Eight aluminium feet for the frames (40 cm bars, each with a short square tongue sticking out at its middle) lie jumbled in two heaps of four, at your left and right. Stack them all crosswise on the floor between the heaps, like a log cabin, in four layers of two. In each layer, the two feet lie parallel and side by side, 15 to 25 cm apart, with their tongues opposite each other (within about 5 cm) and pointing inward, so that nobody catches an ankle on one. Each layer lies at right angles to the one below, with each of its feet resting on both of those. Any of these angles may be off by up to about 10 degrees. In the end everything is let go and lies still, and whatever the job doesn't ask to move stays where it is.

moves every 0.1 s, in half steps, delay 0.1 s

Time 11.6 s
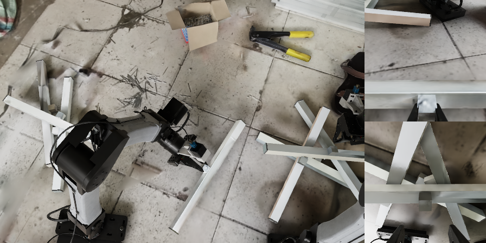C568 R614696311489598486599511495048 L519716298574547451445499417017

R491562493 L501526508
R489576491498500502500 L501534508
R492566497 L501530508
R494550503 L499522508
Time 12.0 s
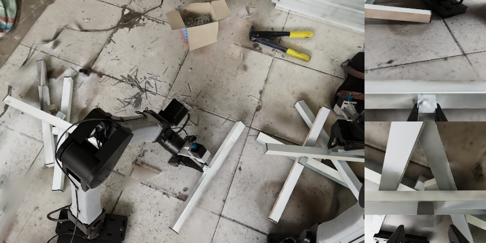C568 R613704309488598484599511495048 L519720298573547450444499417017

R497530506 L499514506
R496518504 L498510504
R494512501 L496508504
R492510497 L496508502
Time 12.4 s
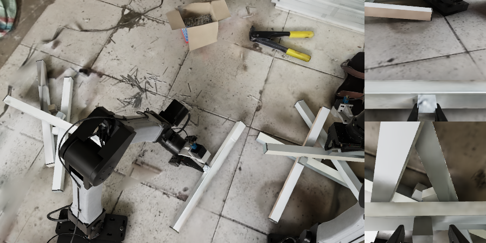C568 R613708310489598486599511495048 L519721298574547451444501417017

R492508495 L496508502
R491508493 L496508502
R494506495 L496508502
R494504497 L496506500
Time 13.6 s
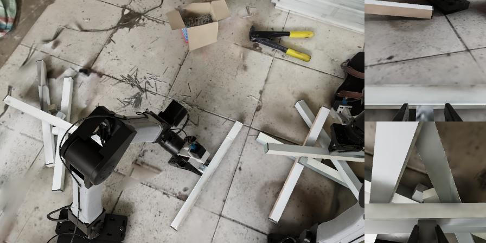C568 R613709309488598485599511494017 L519722299574547451445500416043

R498438500502498500490 L500432500502496502507
R496400500506496499490 L502388502504494502500
R455392508522486496490 L471374515509468509500
R410404506532478493490 L442384529512444517500
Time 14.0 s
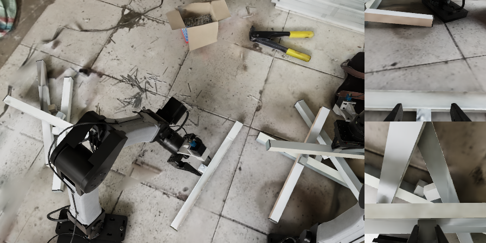C568 R613702311489599488599510495017 L519713299575547454447501415053

R368436503538470497490 L403428539506420528500
R356466509540470499490 L386466552503406536500
R363488520542474502490 L381494563499400538500
R369494536546478502490 L377502567497398540500
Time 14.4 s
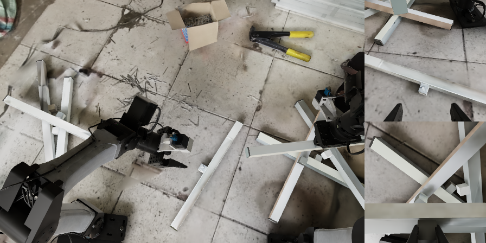C568 R591692309492600505599507516017 L504699302582556486482501402053

R367492546551480506490 L371506567493396539500
R364488552553480507490 L365508564489394539500
R362484554553480511490 L359512559483394538500
R363480560553480513490 L354514555479394536500
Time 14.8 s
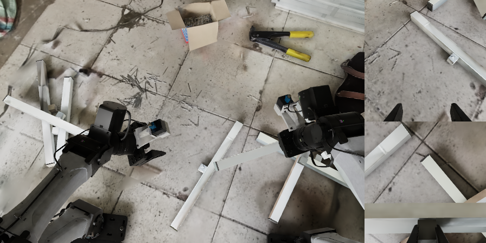C568 R568693309486597522594505535017 L485698312569568523532500405053

R361478560554482515490 L352514551475394534500
R359476562554482517490 L352508549475394532500
R355470563554482521490 L352494553476396528500
R353468565552482526490 L350486555478396526500
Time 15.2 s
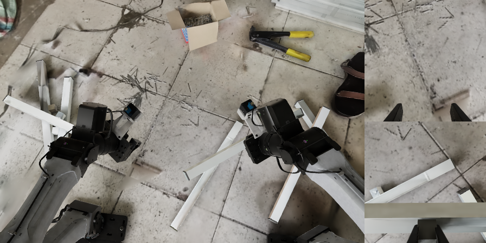C568 R544694311474590535586504551017 L464701318540582540575495434053

R349470567551480528490 L350488551474396522500
R345474566549480528490 L351490545473396518500
R341472564547478532490 L353488543471398515500
R337466560547476536490 L353488541471398511500
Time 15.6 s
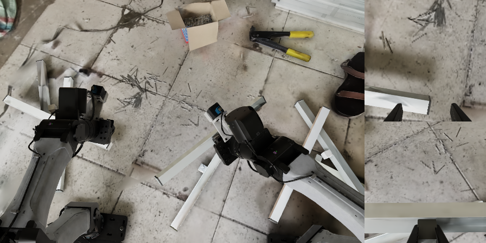C568 R522694314459580544576503565017 L442701326511592539598495482053

R335468561545476538490 L355486541470400507500
R330468557546474540490 L359486536472400502500
R334478555544472542490 L364490530472402498500
R336480552544472546490 L370492525471404494500
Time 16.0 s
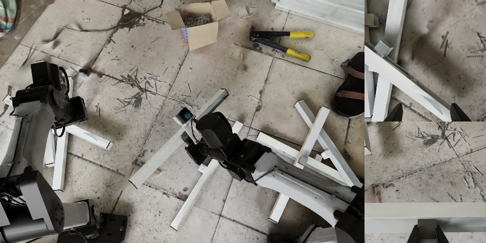C568 R500700317445570546566503575017 L420701334497597524594495534053

R368494550540478543490 L383496518473410492500
R400508545538484539490 L395498513475416490500
R433510540533490533490 L416502505479428490500
R455518532529494528490 L432504502481436490500
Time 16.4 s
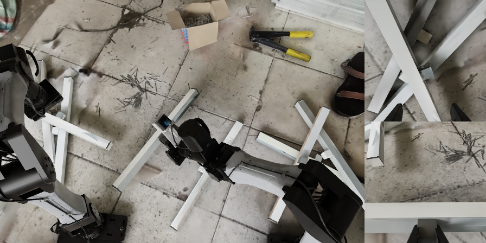C568 R485710320433559545558504582017 L401702341496599511568495573053

R468514525524496522490 L454508498483450491500
R472506525522496520490 L468508497487460493500
R474488524520498518490 L483506493490474497500
R476478524519498516490 L489502493492484499500
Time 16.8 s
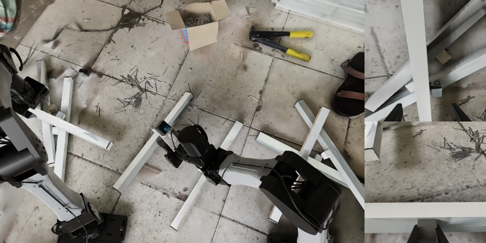C568 R483718321430555545556503583017 L393705342501600504547496588053

R480472522517500515490 L492498495494490503500
R484476519515500513490 L492494497494494505500
R486480519515500511490 L490494497494498505500
R485482517513500511490 L490494497494498505500
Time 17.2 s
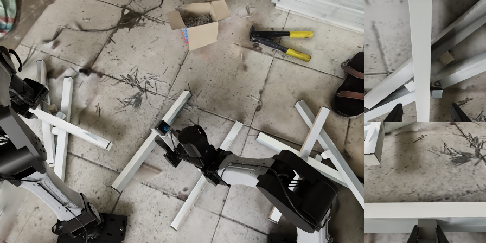C568 R482718321428552546556503583017 L393706342503600503542496591053

R487484517513500509490 L490494497496500504500
R487484517513500509490 L492496495
R489484515511500509490 L494498495
R489480515511500507490 L494498497
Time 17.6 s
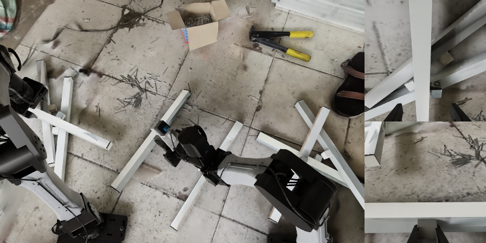C568 R482718322428551547555502583017 L393705342503600502542497591053

R493480513509500507490 L496498498
R495484508506500505490
R497490506
R498496502
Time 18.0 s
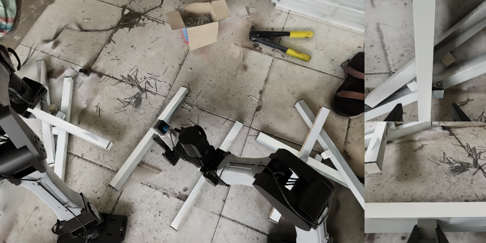C568 R480716323426547548555500584017 L392705341501600501542498591054

hold
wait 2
R502512500 L498522500
R504522502498502498490 L496546502498500502500
R506534501 L496576502
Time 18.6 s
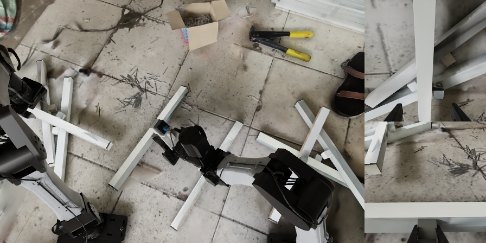C568 R480716323426546548555500584017 L392705342501600502542498591054

R510538501 L496598502
R510532501 L496584504
R510524501 L493562511
R508512501 L491530515506502505500
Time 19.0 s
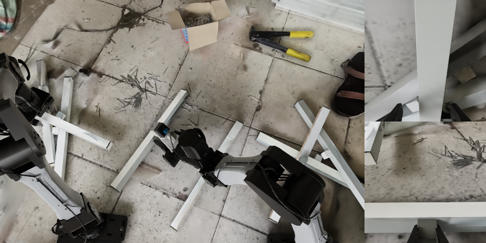C568 R480722323426547548555500584017 L392718340502600498542501591054

R508504501 L493516513506502503500
R508502501 L497512506
R510504501 L500512502
R510506501 L502510498
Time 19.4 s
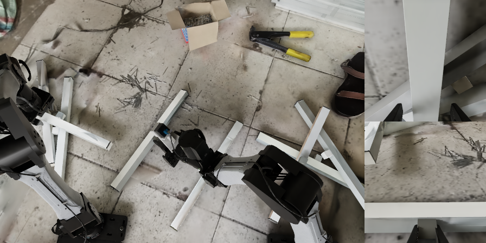C568 R480722323426546548555500584017 L391720342500600500542499591054

R510506499 L502510498
R508506499 L504510498
R506504499 L502506498
R502500502498502498525 L502504500500500500460
